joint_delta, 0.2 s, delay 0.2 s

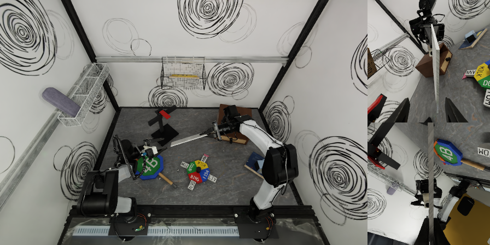R joints 15 102 84 -48 -68 76, 330 -51 230, -9 93 -35, -74 -30 -60, 4. L joints 1 80 22 61 71 38, 286 153 210, 35 -94 3, -70 -28 -66, 49. Camera -137 52 894, 64 -1 -77, 0 -100 1

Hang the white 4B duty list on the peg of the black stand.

R500499506525479496496 L500500502500500500501
